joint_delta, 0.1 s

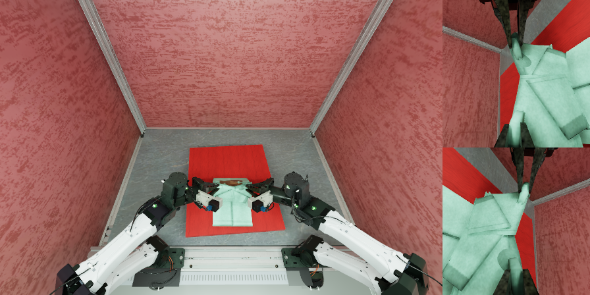R joints 38 50 35 -7 -24 -71, 208 -57 227, 42 84 -35, 56 6 83, 11. L joints -35 47 36 -12 24 72, 210 74 234, 45 -82 -36, -56 5 -83, 14. Camera -118 62 887, 63 -1 -78, -1 -100 1

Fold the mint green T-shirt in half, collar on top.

R550440425557576524499 L452448412581447476499
